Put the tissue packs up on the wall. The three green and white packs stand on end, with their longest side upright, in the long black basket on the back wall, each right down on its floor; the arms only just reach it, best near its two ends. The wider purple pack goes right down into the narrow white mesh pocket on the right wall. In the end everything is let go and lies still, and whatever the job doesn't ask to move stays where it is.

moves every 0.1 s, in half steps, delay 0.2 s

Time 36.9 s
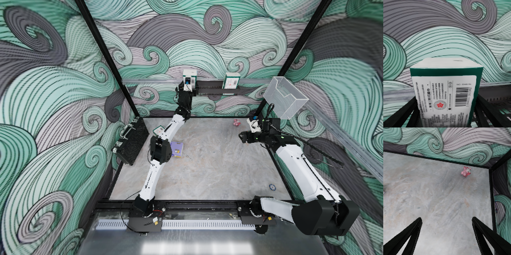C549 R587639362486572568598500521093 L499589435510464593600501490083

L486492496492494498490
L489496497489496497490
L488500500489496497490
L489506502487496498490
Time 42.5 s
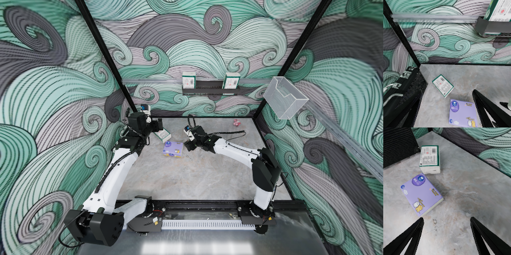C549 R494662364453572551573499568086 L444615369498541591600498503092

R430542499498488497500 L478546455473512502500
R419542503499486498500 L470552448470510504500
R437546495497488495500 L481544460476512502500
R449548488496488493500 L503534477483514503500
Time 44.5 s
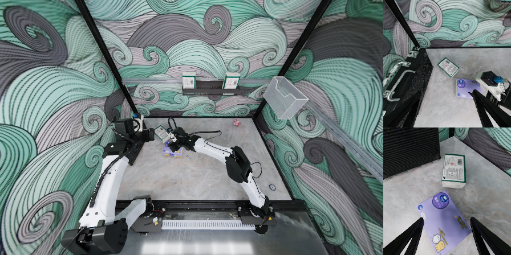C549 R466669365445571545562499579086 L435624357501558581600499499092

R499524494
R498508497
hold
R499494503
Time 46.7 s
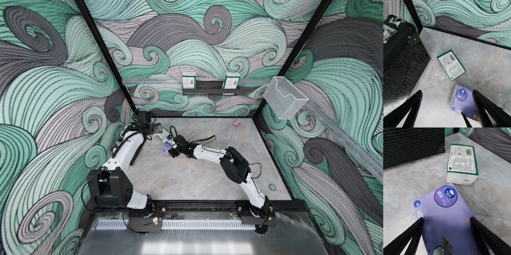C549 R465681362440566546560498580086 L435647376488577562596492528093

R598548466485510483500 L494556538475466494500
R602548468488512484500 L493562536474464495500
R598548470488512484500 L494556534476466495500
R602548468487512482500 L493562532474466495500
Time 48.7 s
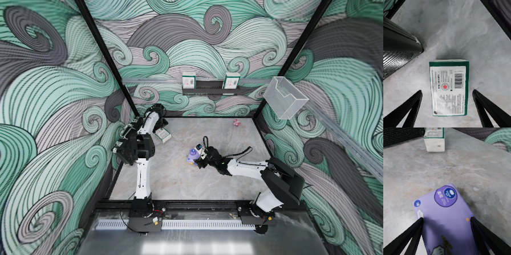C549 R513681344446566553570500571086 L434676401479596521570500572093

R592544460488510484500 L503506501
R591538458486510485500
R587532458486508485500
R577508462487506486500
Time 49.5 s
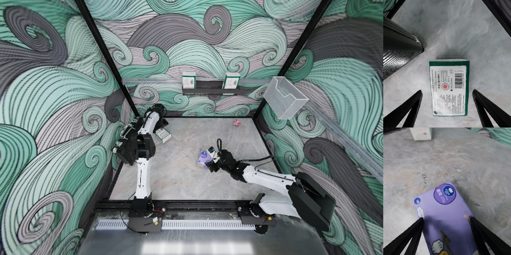C549 R532679337454570554576500565088 L434676401478596520570501572093

R510476494484488493500
R509498495472476491500
R503502501464468491500
R498508497462460490500
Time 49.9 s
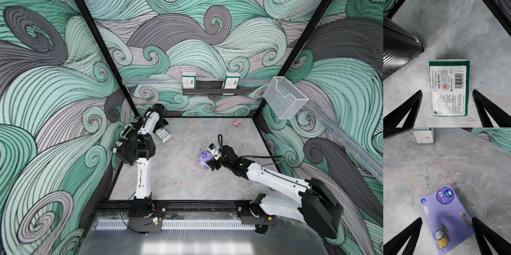C549 R532671338454573550574500568093 L434676401478596520570501572093

R495514484457456490500
R495514480457454490500
R498512476456454491500
R499510475456454491500
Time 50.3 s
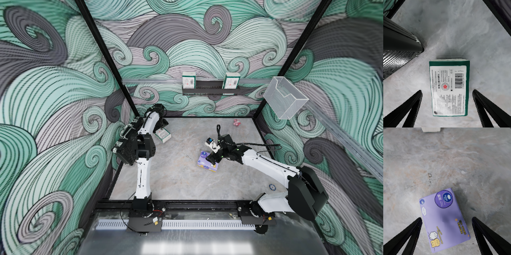C549 R531671343452582530563509577093 L434676401478596520570501572093

R504508467465466495500
R505508465465466495500
R507506464461466493500
R504502475467472496500
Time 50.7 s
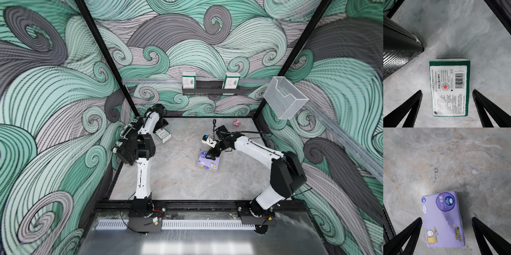C549 R530672345452587507548520585093 L434676401478596520570501572093

R506502475465472495500
R511502468459468494500
R509498472465474495500
R512500465473484497500
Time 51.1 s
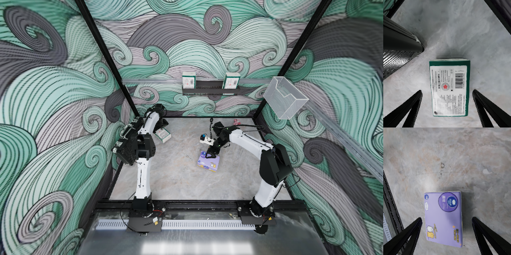C549 R528673346455589490536528589093 L434676401478596520570501572093

R517498453476492498500
R513494462482496501500
R509494472487498501500
R507494477488500503500
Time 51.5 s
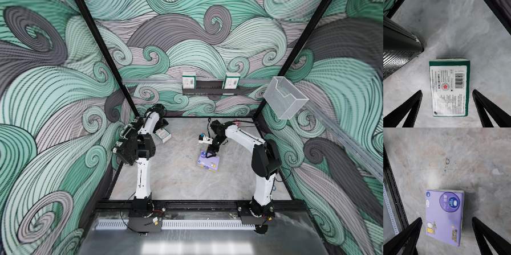C549 R529673346458588479529535589093 L434676401478596520570501572093

R506494483489500502500
R505496488494502501500
R503498494
hold
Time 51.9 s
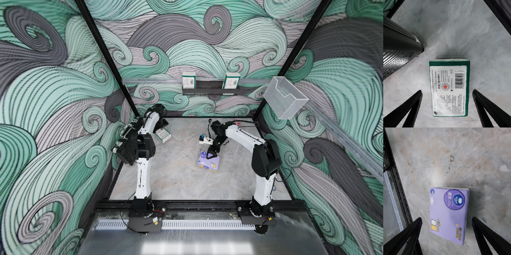C549 R529673343458587475528539588093 L434676401478596520570501572093

hold
hold
hold
hold
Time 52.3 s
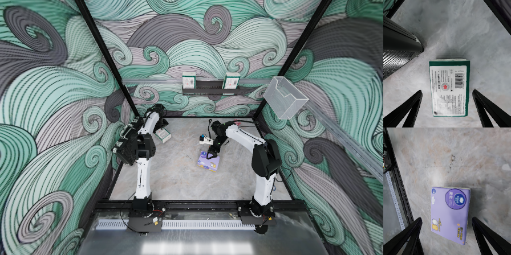C549 R529673343457587474528540587093 L434676401478596520570501572093

R501496502
R499496503
R499494503
R510514497503506501500 L508502498500498500500
R520534491503514501500 L517506497500496500500
R517556493502512499500 L515520498
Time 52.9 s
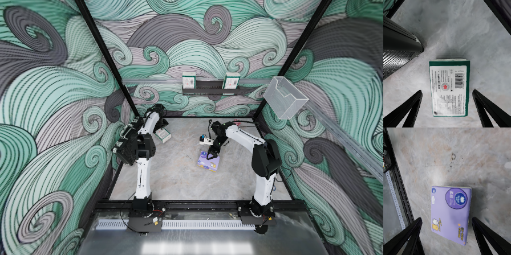C549 R530673342458587474529541587093 L434676401478596520570501572093

R505568509504508502500 L514530501
R494570513 L511536503
R493574504 L507528508507498500500
R490564503 L502524503
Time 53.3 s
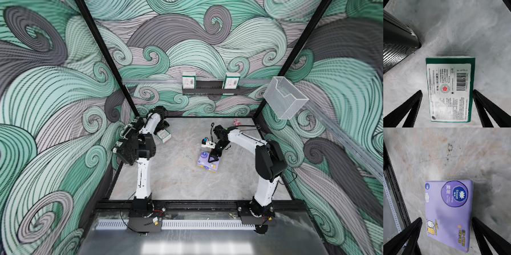C549 R533680340456587476533540585093 L435682400479596518569502572093

R489556502 L502516508507498500500
R488540500503500498500 L503494512510498501500
R492532498508500493500 L502482515510498501500
R489522490522500487500 L502478511510498501500
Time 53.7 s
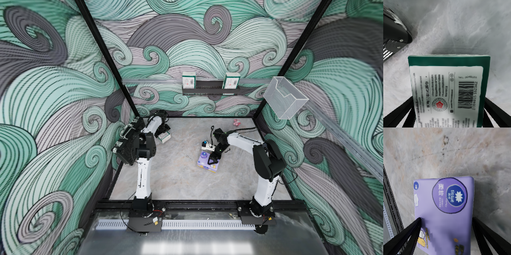C549 R533686339455586478534540585093 L436690399479596516569503572093

R491512484536498479500 L502478508507498500500
R490506483549498473500 L501476506507498500500
R496506489554500469500 L502472508507498500500
R500508496554504469500 L501474506507498500500
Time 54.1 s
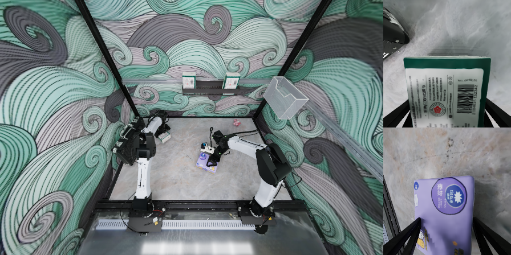C549 R530686336456588486534531589093 L436691399479596517569502572093

R503508501555508468500 L501474506505500501500
R504508500555508468500 L501474506505500501500
R507510500555510468500 L501476506
R510512501555510468500 L501478506
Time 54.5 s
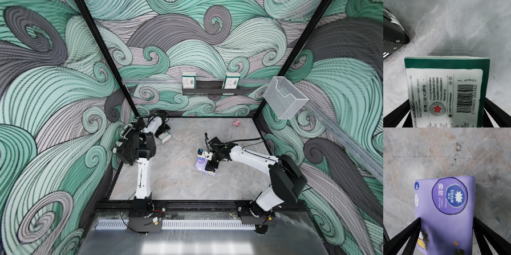C549 R527683330465593508533505594093 L436690400479596517568502573093

R510512501556512469500 L500484504
R512514500556512469500 L500494500
R514514501556514469500
R514516501556514469500 L500504496
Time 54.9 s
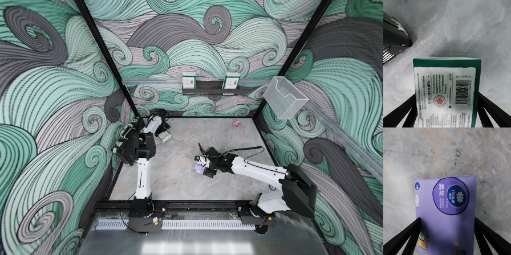C549 R525681327473591532532477592093 L436687401478596520568500573093

R515518498558514468500 L501506497
R517520497558514468500 L501506497
R519522496556516469500 L499504498
R518518494547514473500 L499504498
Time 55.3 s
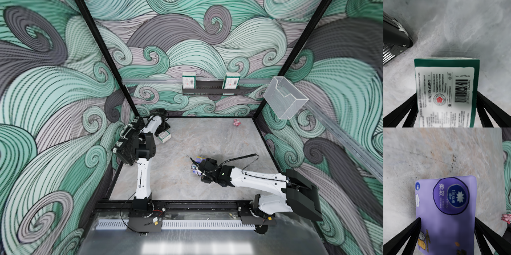C549 R523680323481581556529450582093 L436687401478595520568500573093

R516512488535514477500 L500504500
R514500480518512483500 L500504500
R510488473507510489500 L500504500
R505464474487508498500
